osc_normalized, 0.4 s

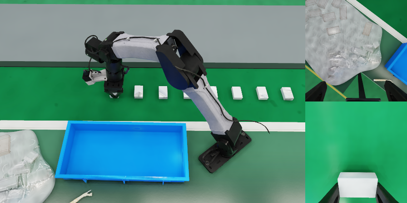R 431 -131 21, 6 8 -99, 79 -61 -1, 54. L 275 354 295, 44 0 -90, 1 -100 0, 92. Camera -88 72 800, 42 -32 -85, -60 -80 0

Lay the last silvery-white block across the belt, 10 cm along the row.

[-0.002, -0.001, -0.002, 0.005, -0.001, -0.007, 0.06, 0.000, 0.000, 0.000, 0.000, 0.000, 0.000, -1.00]
